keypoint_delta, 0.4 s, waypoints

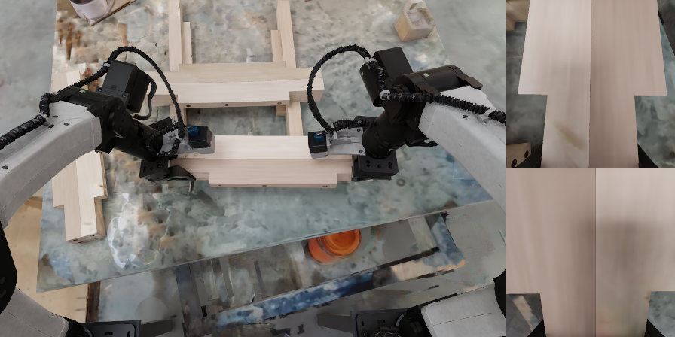R 209 618 252, -12 99 0, 2 1 100, 56. L -104 640 258, 61 80 -2, -2 0 -100, 56. Camera 723, 2 93 36, 100 -3 0

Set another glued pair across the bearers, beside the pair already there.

R460503520494498509486499486 L457484499500502518494502494
